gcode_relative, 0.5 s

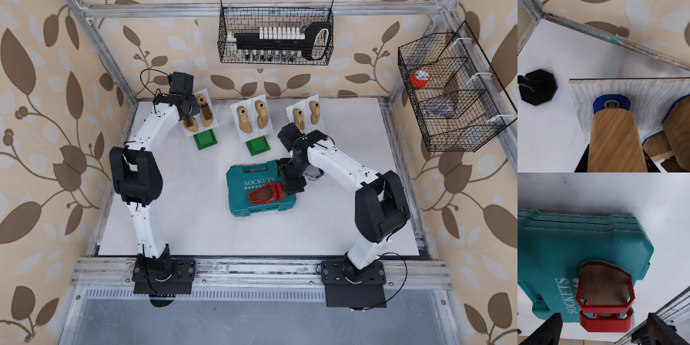R 267 -85 120, -6 30 -95, -97 -24 -1, 74. L 547 277 178, 59 25 -77, 39 -92 1, 34. Camera -122 -27 947, 47 3 -88, 1 -100 -2

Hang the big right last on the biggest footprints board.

T1 G91 G1 X0.0 Y0.0 Z0.0 A0.0 B0.0 C0.0 S74.4
T2 G91 G1 X8.5 Y4.1 Z-6.9 A-0.3 B0.6 C0.2 S0.0
